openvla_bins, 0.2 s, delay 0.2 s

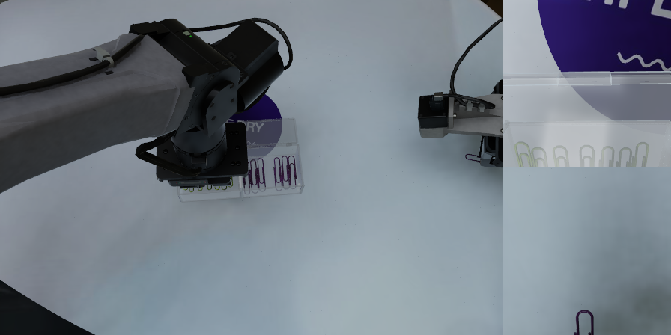R 296 -14 551, 0 37 93, 21 -91 36, 9. L -57 12 581, -2 36 93, 100 -5 4, 13. Camera 567, 0 -36 -93

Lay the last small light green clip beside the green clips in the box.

126 127 125 128 129 129 10 129 120 110 128 128 128 33
